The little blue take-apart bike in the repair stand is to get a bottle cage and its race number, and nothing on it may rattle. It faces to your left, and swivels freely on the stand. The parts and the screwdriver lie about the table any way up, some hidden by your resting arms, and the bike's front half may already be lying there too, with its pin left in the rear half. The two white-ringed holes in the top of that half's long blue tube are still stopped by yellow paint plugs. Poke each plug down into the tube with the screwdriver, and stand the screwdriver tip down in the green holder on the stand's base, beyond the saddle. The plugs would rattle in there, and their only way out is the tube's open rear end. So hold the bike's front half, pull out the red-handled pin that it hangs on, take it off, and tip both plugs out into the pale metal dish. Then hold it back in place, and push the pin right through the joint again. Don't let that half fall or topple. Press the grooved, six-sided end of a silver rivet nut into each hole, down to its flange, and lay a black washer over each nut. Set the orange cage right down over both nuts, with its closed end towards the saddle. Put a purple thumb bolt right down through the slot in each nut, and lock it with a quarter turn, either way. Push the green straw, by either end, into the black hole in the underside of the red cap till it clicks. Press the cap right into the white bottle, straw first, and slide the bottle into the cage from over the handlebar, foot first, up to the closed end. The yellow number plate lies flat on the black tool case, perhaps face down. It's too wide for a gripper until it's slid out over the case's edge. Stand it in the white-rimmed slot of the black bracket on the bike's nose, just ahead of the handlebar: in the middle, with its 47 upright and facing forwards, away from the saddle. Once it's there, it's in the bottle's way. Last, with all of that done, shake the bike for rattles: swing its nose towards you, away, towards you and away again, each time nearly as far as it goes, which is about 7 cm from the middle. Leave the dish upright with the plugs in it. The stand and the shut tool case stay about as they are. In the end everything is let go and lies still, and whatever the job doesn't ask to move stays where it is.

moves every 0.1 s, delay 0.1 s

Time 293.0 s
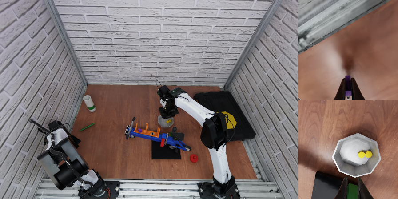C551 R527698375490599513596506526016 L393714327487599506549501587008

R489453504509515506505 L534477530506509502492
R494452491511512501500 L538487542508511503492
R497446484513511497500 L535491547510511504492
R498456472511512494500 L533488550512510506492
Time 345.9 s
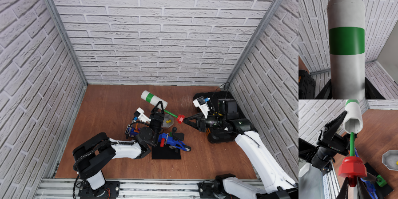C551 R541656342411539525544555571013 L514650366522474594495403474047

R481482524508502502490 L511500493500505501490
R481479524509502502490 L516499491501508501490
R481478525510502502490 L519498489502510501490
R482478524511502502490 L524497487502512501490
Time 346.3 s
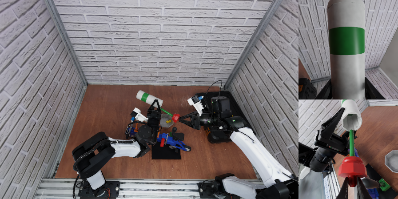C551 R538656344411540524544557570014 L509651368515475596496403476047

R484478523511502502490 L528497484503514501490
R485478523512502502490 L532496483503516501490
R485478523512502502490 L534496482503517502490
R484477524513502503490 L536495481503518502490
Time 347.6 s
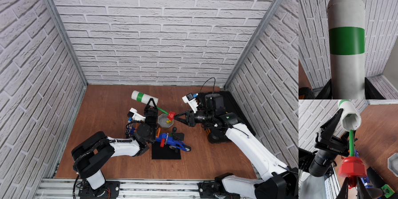C551 R533656347412541523545559567014 L504652370505477597498403477047

R490477520514502503490 L547494477505524501490
R490477520514502503490 L547494477505524501490
R490477520515501503490 L547494477505524501490
R490477520515501503490 L547494477505524501490
R490477520515501503490 L547494477505524501490
R490477520515501503490 L547494477505524501490
R500500500500500500490 L547494477505524501490
L547494477505524501490
L547494477505524501490
R498500503 L545494478505523501490
R497500504 L544494479505523501490
R497500505 L544493479505523501490
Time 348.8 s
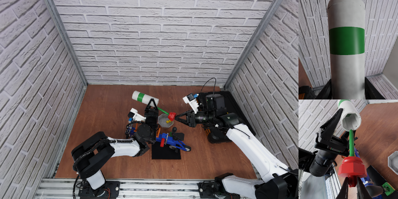C551 R534656346412542523545560566014 L505652370506478597499403478047

R497500505 L544493479505523501490
R497500505 L540493481505521501490
R497499505 L536494483504519501490
R497499505 L530495486504516500490
R497499505 L524495489503513500490
R499499504 L518496492503510500490
R500500504 L512497495502507500490
R503500502 L506498497501504500490
R506500500 L501499500501501500490
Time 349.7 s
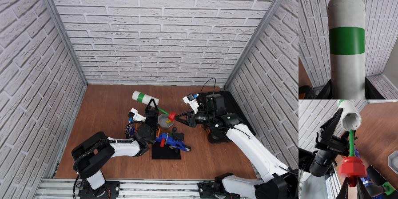C551 R534657346412542523545560566014 L505652370507478597499402478047

R508497502503497501490
R510493504504495502490
R510490507504492503490 L497500501
R507487509505490504490 L495500502
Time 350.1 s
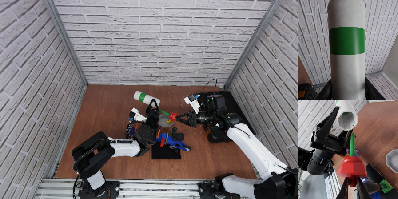C551 R537659347412542521545560566014 L507652369510477597499403477047

R503485506505491504490 L495500502
R503485503505491504490 L496500502
R503485502505491504490 L497501501
R504485504505491504490 L497501501
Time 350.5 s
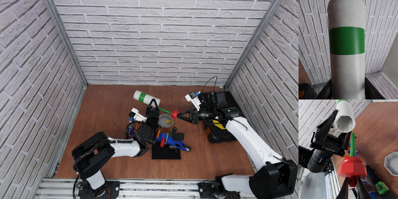C551 R538657350410540516539560571014 L507651369510477597498403477047

R504487505504492504490 L497502501
R504488503503492504490 L498502501
R504487503503492504490 L498502501
R503487502503493504490 L498502501
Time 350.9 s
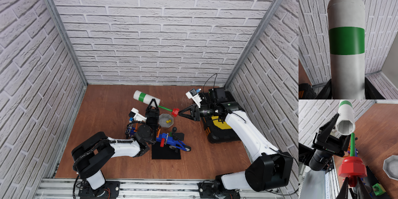C551 R539656353408538511533559574014 L506651369509476597498403477047

R502489499502495503490 L498502501
R501491496502496503490 L498502501
R501490497501497503490 L499502501
R501490498502498503490 L500502500
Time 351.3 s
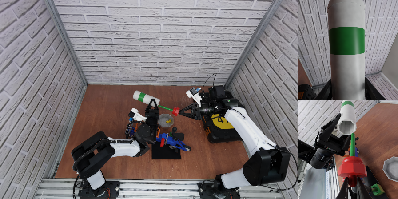C551 R540656353408537509531558575014 L506651369509477597498403477047

R501490499501498503490
R501492500
R501495500
R500498499
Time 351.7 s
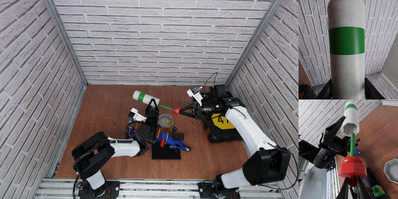C551 R540653353407535508528558576014 L506651369508477597498403477047

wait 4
R499499500
R499498500
R497496500500501500490
R495493500
R493494501
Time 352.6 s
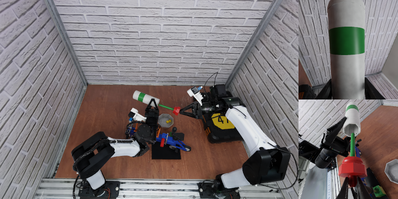C551 R540653353406535507528559576014 L506651369508477597498403477047

R492493502
R490494503
R490494504
R489495506502502499490
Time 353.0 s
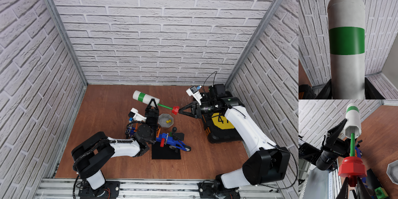C551 R538652353406534507527560575014 L506651369508477597498403477047

R487496508502502498490
R484497510502503498490
R482499511502503498490
R479500514502503498490
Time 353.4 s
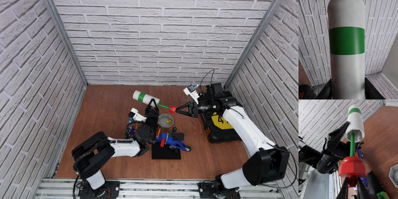C551 R534651353406534506527560576014 L506651369508477597498403477047

R478502516502503498490
R483502515502503498490
R485500514503504498490
R487498513504504499490
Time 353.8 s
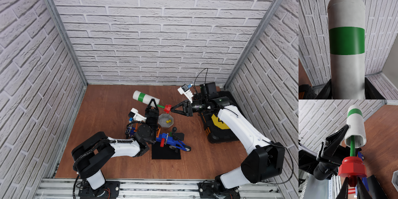C551 R529652355406534506527561575014 L506651369508477597498403477047

R486497512504503499490
R488498512503503499490
R489499512502503499490
R489498511503503499490
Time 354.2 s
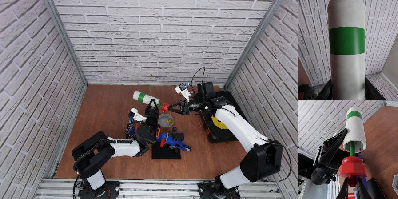C551 R525653357406534506527560575014 L506651369508477597498403477047

R488497511503503499490
R489496510503503499490
R492496509503503499490
R494497508503503499490
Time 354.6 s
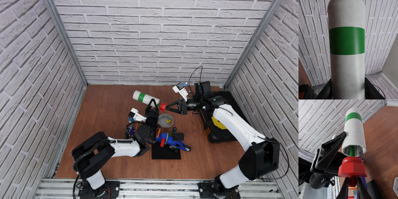C551 R523653358406535506527561575014 L506651369508477597498403477047

R496497507504503499490
R496497507504503499490
R496497507503503499490
R496498506503503499490
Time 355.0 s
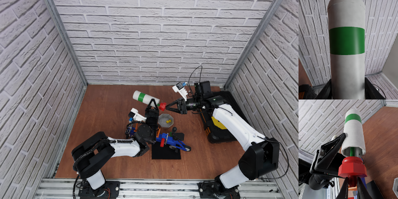C551 R523653359407535507528560575014 L506651369508477597498403477047

R497498505503502499490
R498498504
R500498503
hold
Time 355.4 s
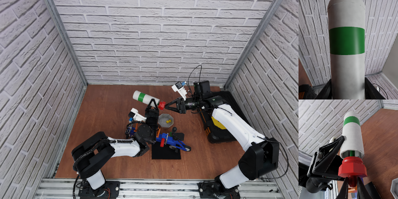C551 R522652360407535510530558576014 L506651369508477597498403477047

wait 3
R498501499498499501490
R496502500496498502490
R496501499496498502490
R497499498497498503490
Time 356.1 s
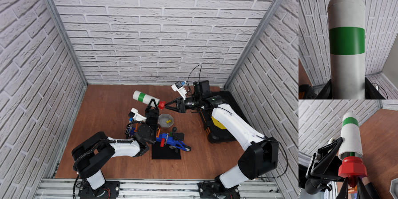C551 R521653361407536509530559575014 L506651369508477597498403477047

R496497497499498503490
R495496497499498503490
R494497497499498502490
R494498498
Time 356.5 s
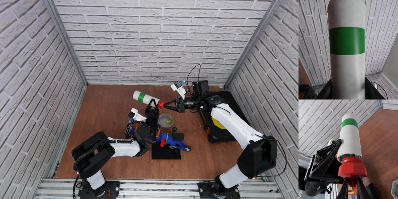C551 R520652361407535509530560574014 L506651369508477597498403477047

R494498499
R494498500
R495498499
R496498499
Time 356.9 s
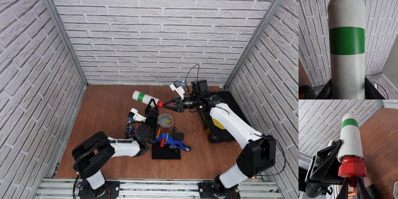C551 R520653362407535509529561574014 L505652370507477597499403477047

R497498499
R497497499
R497498499
R497498499
R497498498 L502499500
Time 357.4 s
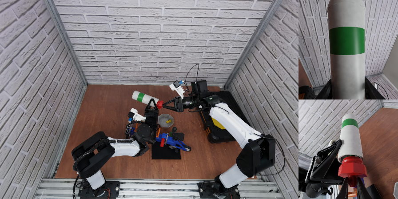C551 R519653362407535508529561574014 L505652370507477597499403477047

R498498498 L502499500
R498498498 L502499499
L502499499
R502501499
R502501499
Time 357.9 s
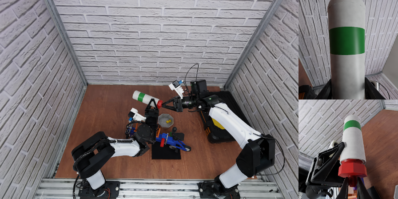C551 R518652362406534508528560575014 L505651370508477597499403477047

R502501499
R502501499
R502501499
R502501499
R502501499
R501501499
R501501498
R498501500 L500500500
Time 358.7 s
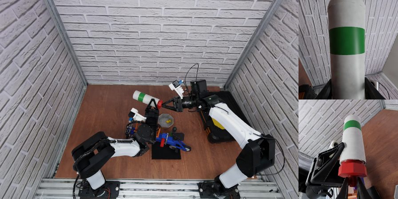C551 R518652362406534508528560575014 L506651370508477597499403477047

R495501501 L502500499
R493500503 L503500499
R492500505 L504499498
R493500505 L505499498
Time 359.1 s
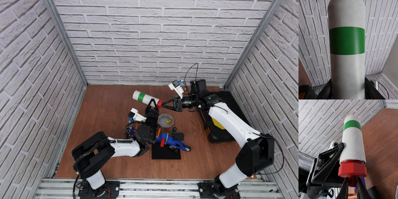C551 R518652362406533506527562573014 L505652370507477597499403477047

R494500504 L506499498
R495499504 L506499498
R496499504503501500490 L507498498
R496499504503501500490 L507498498
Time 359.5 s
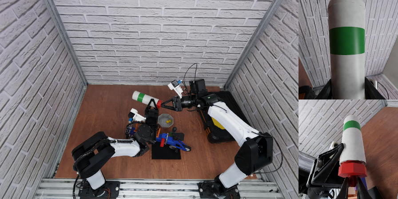C551 R517652362406533506527563573014 L505652370507478597499403478047

R496499504503501500490 L506498498
R496499504504501500490 L503497500
R496499504504501500490 L503498500
R497499504503501500490 L504498500
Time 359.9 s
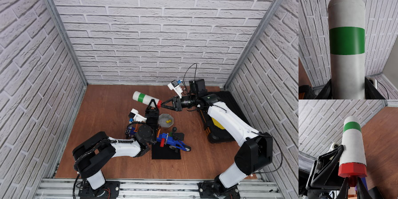C551 R517652362406533506527563573014 L505652369506477597498403478047

R498500504 L505498499
R498500503 L505499499
R498500503 L505499499
R499501502 L506499499
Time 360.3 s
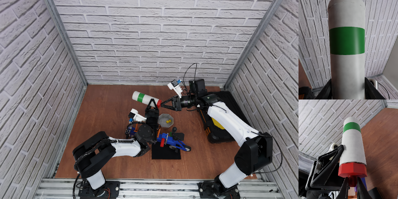C551 R517652362406533506527562573014 L505652370505477597498403477047

R499501502 L506499498
R499501502 L506500498500503500490
R499501502 L506500498500503500490
L506500498500503500490
L506500498500503500490
L506500498500503501490
L506500498500503501490
L506500498500503501490
L506500498500503500490
R498501502501499500490 L507500498500503500490
R497501502501498499490 L508500497500503501490
R496501503500497499490 L508500497500503501490
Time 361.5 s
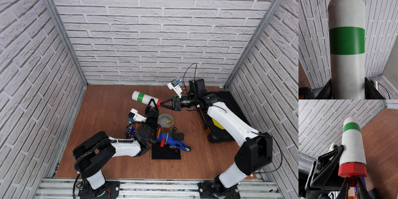C551 R516652362406533506527562574013 L505652370504477597498403477047

R495500503500496499490 L509499497500504501490
R497500502 L511499496501505501490
L512499496501505501490
L513499495501506501490
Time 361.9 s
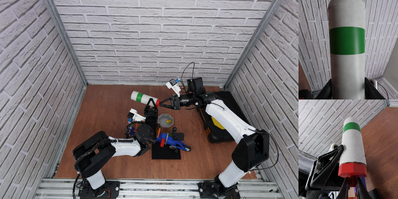C551 R515652363406533504525563574013 L503652370502478597499403478047

L513499495501506501490
R501501499 L511500496500505501490
R503501499 L508500497500504501490
R505501498 L507500498500504501490
R507501498 L506501498500503501490
R506501498500500499516 L506500498500503501490
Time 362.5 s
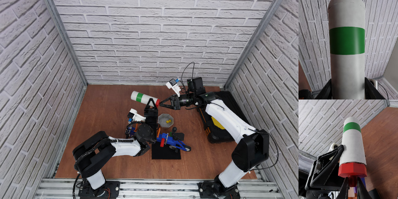C551 R515652363406533504525562574013 L503652370502478597499403478047

R506501498500500499516 L506500498500503501490
R506501498499500499513 L506500498500503501490
R506502497 L503500499
R506501497 L503500499
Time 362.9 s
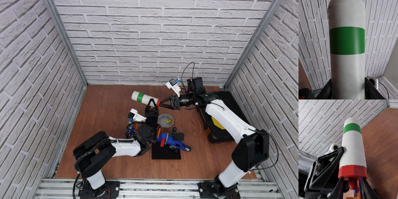C551 R515652363406533504525561575028 L504652370503478597499402478047

R506501497 L503500499
R513498497 L503499499
R519495497 L502499499
R520492495 L500498499
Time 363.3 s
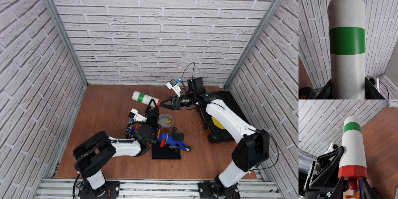C551 R517653363406535503525562575028 L506652370506478597500402478047

R516491496 L496498500
R514489495 L492498502500497498490
R513488494 L489499503500495497490
R514488494 L488500503500495497490
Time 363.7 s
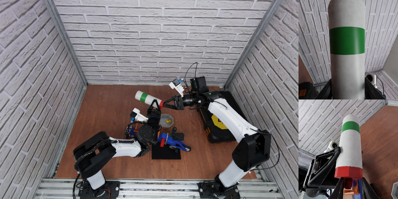C551 R520652364407535504526561575028 L508652369511477597500403477047

R515489493 L487500503499494497490
R514489492 L488500503499495498490
R514489491 L491501502499496499490
R512489491 L493500502499497499490
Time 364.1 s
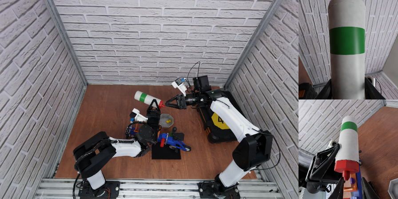C551 R523651364407536504526560575028 L507652369508478597499403478047

R510490491 L494500501
R507490491 L496500500
R506489492 L498499500
R505489492
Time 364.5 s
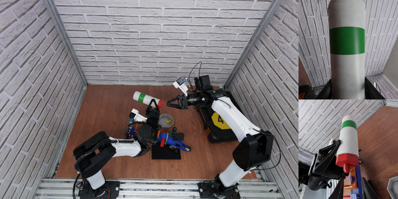C551 R525651364407536503526561575028 L506652369506478597498402478047

R505489493
R505491494
R503494496
R501498498
